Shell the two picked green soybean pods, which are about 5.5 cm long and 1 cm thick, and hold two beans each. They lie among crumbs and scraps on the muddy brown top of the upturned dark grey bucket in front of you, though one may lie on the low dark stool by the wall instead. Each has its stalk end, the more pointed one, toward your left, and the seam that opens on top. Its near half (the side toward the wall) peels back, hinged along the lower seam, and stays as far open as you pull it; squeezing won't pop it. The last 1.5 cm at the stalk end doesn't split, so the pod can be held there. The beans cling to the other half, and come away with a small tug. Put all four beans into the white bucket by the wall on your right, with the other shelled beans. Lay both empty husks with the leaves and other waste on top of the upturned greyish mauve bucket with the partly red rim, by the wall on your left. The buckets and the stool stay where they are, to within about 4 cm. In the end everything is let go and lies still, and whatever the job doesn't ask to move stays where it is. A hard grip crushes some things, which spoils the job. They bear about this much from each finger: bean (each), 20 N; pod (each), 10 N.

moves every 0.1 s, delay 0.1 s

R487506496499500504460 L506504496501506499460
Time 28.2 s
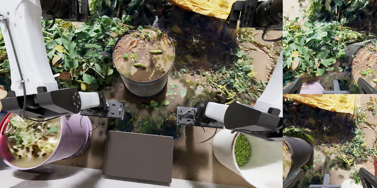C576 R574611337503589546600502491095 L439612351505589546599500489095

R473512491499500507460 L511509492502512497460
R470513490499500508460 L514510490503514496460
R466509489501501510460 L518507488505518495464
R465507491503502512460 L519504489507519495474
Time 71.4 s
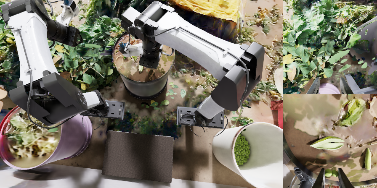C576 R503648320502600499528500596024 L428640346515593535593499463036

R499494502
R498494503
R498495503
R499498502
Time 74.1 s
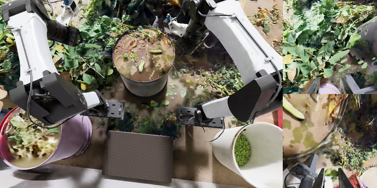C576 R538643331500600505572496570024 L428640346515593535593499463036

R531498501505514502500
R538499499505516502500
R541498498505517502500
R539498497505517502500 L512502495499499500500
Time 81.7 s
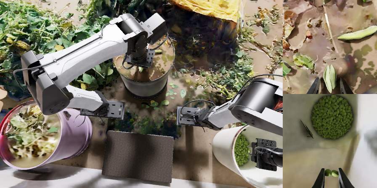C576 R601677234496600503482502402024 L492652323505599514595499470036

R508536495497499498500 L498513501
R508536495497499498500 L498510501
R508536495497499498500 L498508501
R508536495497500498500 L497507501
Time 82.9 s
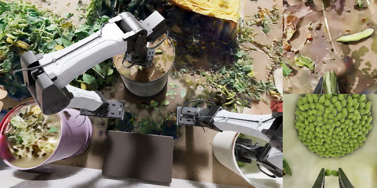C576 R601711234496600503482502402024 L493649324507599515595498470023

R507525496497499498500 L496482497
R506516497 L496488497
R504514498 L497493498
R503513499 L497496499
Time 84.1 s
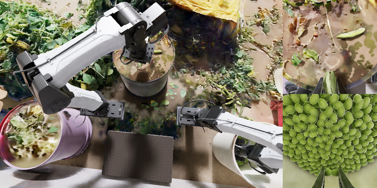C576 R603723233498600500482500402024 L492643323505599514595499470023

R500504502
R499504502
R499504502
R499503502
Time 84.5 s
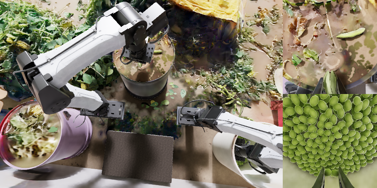C576 R603723233499600500482500402024 L492643323505599514595499470023

hold
hold
R500500498
hold
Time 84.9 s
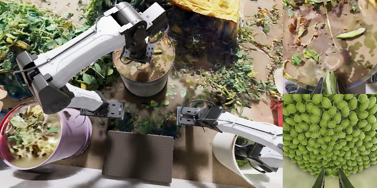C576 R603724233498600501483500401024 L492643323505599514595499470023

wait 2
R500500499500501500514 L490498509501495499500
R500500500500501500510 L478496518502491499500
R500500500500501500505 L469494525503487498500
L467493525504487497500
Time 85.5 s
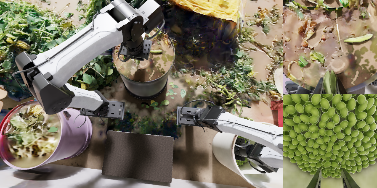C576 R603724233498600500483500401035 L488643327504599514597499477023

R500489500 L466492521505488497500
R500477500 L465493519505489497500
R500466500 L463496516505488498500
R501459499 L462498514505488499500
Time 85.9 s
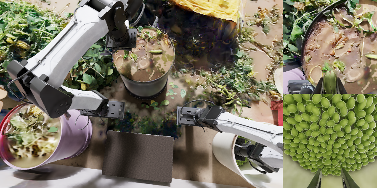C576 R603721233498600501482500402034 L476641336504598518600497494023

R499460501 L462500511505488499500
R495462504 L462499511505488499500
R494463505502500502500 L462499510506488499500
R495462504 L463500509506488499500
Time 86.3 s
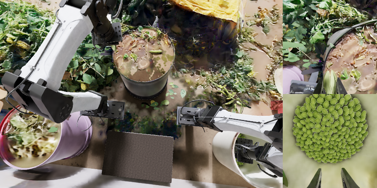C576 R604710232499600499482499402034 L463640341501597523599496511023

R496462503 L463501506505489499500
R496462503 L463500505504489500500
R496462503 L462500502503489500500
R495461503 L463501500502489500500
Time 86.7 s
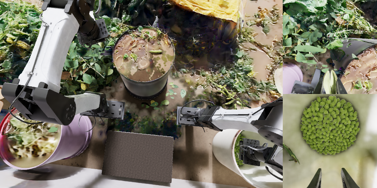C576 R604699232499600499482499402034 L450639344497597526596495527023

R495460503 L462501498502489501500
R495459504 L463502496501489501500
R495459504 L463502494501488501500
R495458504 L463502492502488501500
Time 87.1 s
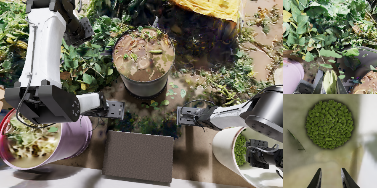C576 R604688232499600499482499402034 L436639344492596525591496542023

R494458504 L463502489501488501500
R494457505 L464502488501489501500
R493456505 L465501485501489501500
R493455505 L466501484501489501500
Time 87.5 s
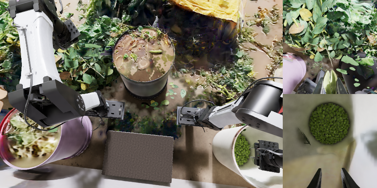C576 R605676231499600499482499402034 L422639340487596523583497556023

R493454505 L467501482502489501500
R493454505 L468501481502489501500
R493454506 L470501479502489501500
R492453506 L471502477501489501500
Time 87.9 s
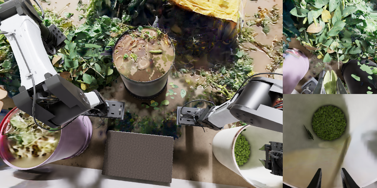C576 R605663231499600499482499402034 L410639334483596521572498569023

R492466506 L473502475501488501500
R491479507 L473502474501488501500
R491491507 L475502472501488501500
R493493505 L477502471501489502500
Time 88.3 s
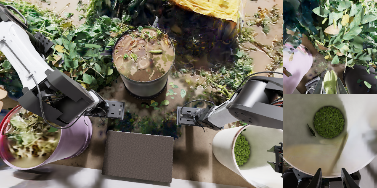C576 R605654231498600500482500402034 L399639326480596517560498580023

R496493503 L479502470501489502500
R497493502 L480502469501489502500
R498494501 L480501468501489502500
R499496501 L481502468501489501500
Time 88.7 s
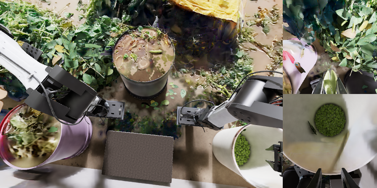C576 R604654232498600501482500402034 L391639315477596513546499589023

R500498500 L484502467500489501500
L485503467500489500500
L486504467500489499500
L487505466500489498500
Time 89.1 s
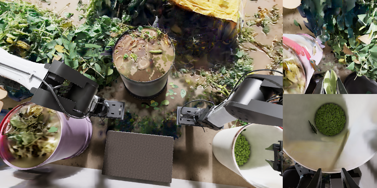C576 R603653233498600501482500402034 L384639303475596509532500595023

L488505465500489498500
L489504464500489498500
L491503463500489499500
L492503463500489498500
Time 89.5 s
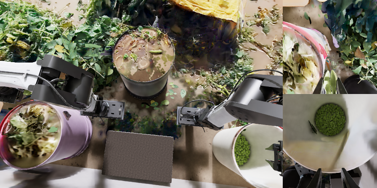C576 R603653233498600500482500402034 L380641290477597504516500599023

L495504463500489498500
L496505463500489498500
L500506463501489497500
L501507462501489497500
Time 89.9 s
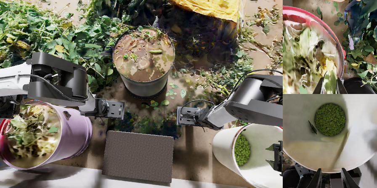C576 R603653233498600500482500402034 L379643276480598500500500600022

L502508461501488497500
L502509465501488497500
L501507474501491498500
L499508480501494500500
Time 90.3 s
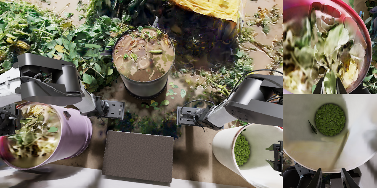C576 R603653233498600500482500402034 L380646263486599497484500599022

L498508483501496501500
L497509485500497501500
L498509490
L498512496
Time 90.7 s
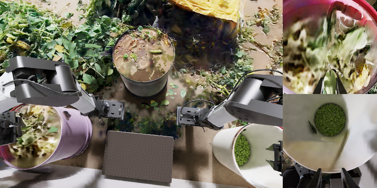C576 R603653233498600500482500402034 L380648256486599497478500597022

L499513499
L500516501
L501516501
L501515501
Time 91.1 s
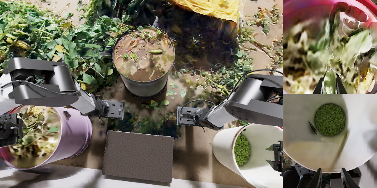C576 R603653232498600500482500402034 L380650255486599496478501598022

L500515501
L500512501
L500510501
L501508501
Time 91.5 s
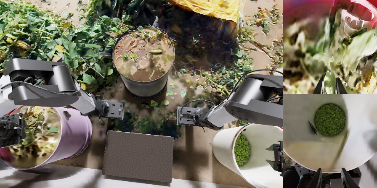C576 R603653232498600500482500402034 L380653255486599496478501598022

L501507502
L502507502
L502507502
L502506502
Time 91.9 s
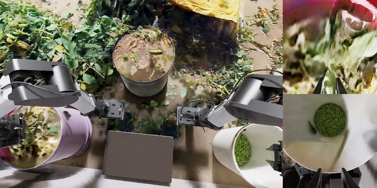C576 R603653232498600500482500402034 L380653255486599496478501598022

L500503502
hold
hold
hold
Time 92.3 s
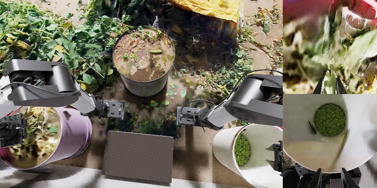C576 R603653232498600500482500402034 L380654255486599497478500598022

hold
hold
R508493511501495498471 L501500500501500500514
R517487522502491496471 L501500500501500500514
R519484526502489495486 L501500500500500500509
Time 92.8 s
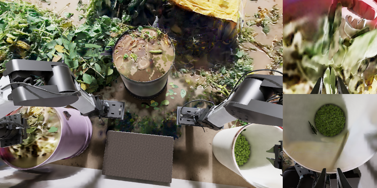C576 R605652233499600500485499401010 L380654256486599497478500598032

R519483533504489494500 L501488500
R517483537504490493505 L501476500
R513484534504492494505 L500472499
R512484537505490493505 L498470505500503502500
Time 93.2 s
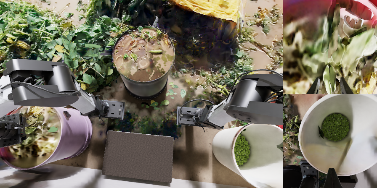C576 R612648242504600501499501400001 L380652256485599497478499598036

R512485539507489493500 L499474513500507502500
R511487538507488493500 L500477516500508502500
R510488541508488492500 L498479525500513505500
R510488544508487492500 L496481531500516508500
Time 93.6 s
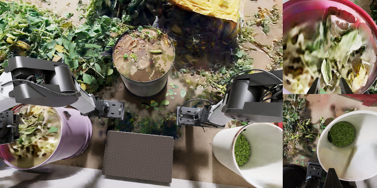C576 R616644252510599505512504401001 L379647258485599498483499599036

R508489540507489493500 L496483529500516508500
R507490542508489493500 L498486532500517509500
R506491543508488492500 L500491536500518508500
R505491538507490493500 L501492532500516508500
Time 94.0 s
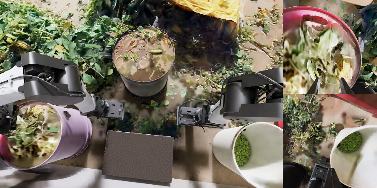C576 R619642264513598512526508404001 L378643268479598502500498600036

R502493541508489494500 L499490531501517509500
R498495543509488497500 L498490528502518510500
R497497539509489498500 L498492524502516509500
R493497541510489499500 L500492529502518510500
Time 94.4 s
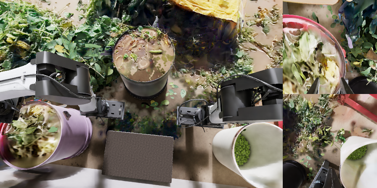C576 R620640275515597519540512409001 L379642277475597507517497598036

R490498543510488499500 L501491532502519511500
R490499539509489499500 L501491529502517510500
R486499540509488500500 L501491530503518511500
R483500541510488500500 L502491532503519511500
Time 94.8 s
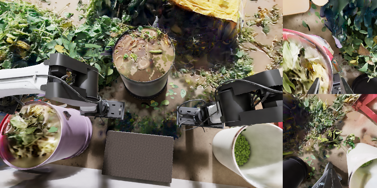C576 R618640287512595527552517416001 L381642286471595514535496594036

R483500537509489501500 L502492529503517510500
R480500538510489502500 L503491531503518510500
R478500538510488502500 L504491532504519510500
R478500535509489502500 L504492528504517509500
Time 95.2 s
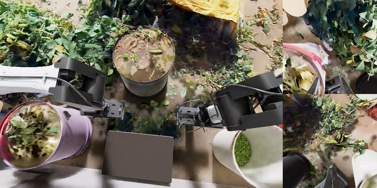C576 R613640298508594534562522425001 L383642295469592522551497586036

R475500535509488503500 L506491531504519509500
R473499535509488503500 L508491532505520509500
R475500531509489503500 L507492529505517507500
R471500530509489504500 L510492530505518507500
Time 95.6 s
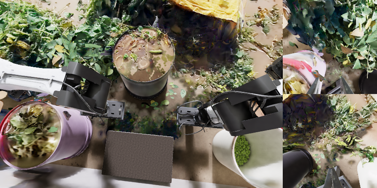C576 R607640308500592540572527436001 L386642304470590531567497574036

R468499531509488504500 L511492532506520507500
R470499528508489504500 L510492529505518507500
R467498527508488505500 L512492530506519507500
R465499526508488506500 L514491530506520507500
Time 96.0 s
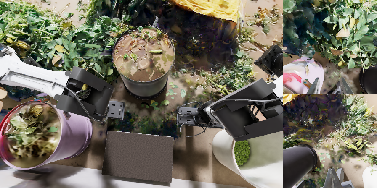C576 R599640316492590544579532447001 L390642312474588539579496561036

R467499522507489506500 L513492527506518506500
R464499522508489506500 L516491528506519506500
R462499522508488507500 L518492529507520506500
R465499519507489506500 L516492526507518506500
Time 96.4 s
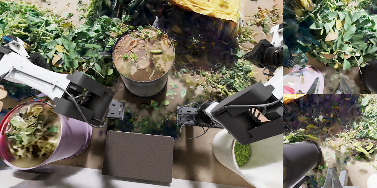C576 R589640323483587546583538459001 L395642320480587546589496545036

R463499518507489507500 L519491526508519505500
R461499519506489507500 L522491528508521505500
R466499515505491506500 L519491523507518505500
R464498515504490507500 L524491525508520505500
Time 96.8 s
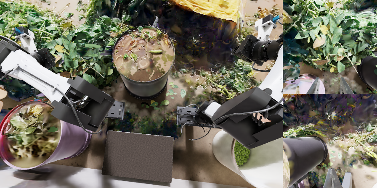C576 R579640329473585546586543472001 L401642327489584553596496527036

R462499515504490508500 L526491525509522505500
R468499512503491507500 L521491520508517504500
R465501511502491508500 L525491521508519504500
R462502512501490509500 L528491522509521504500
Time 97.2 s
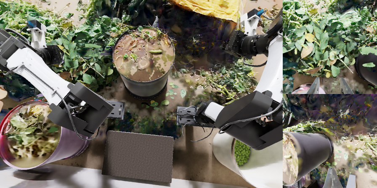C576 R569639333465583544587546482001 L409642333498582557600497508036

R467502511501491508500 L523491518508518504500
R464503510501491509500 L526491518509519503500
R462502510501490509500 L529491518509520502500
R466502508501491508500 L526492515508517502500
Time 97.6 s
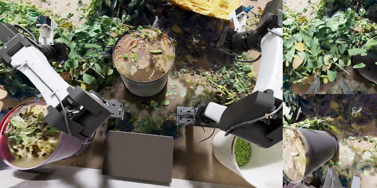C576 R560639336457581540586550491001 L416641337508580560600497490036

R462503507499491509500 L531491515509520501500
R460503506498491508500 L534491514510522501500
R466503504498492507500 L527491512509518501500
R464503502498492507500 L532491512509519500500
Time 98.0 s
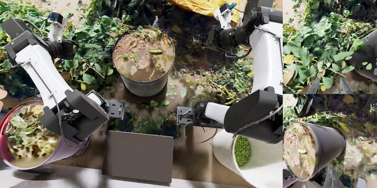C576 R548640338449579533584554500001 L425642341520577560596498471036

R462502502498492508500 L534491512510521500500
R466502502498493507500 L529492510509518500500
R463502501498492507500 L532492509509519500500
R461503501497491507500 L535492510508520499500
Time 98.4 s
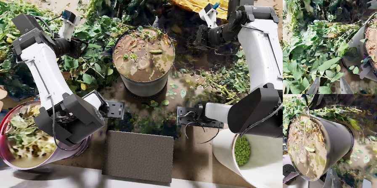C576 R539641338443578526582557506001 L434641343532574559589499454036

R465501500498492507500 L530493508507518499500
R462501501498492507500 L533494508507519498500
R460499502498491507500 L535494508506520497500
R462498502499491507500 L532494507506518498500
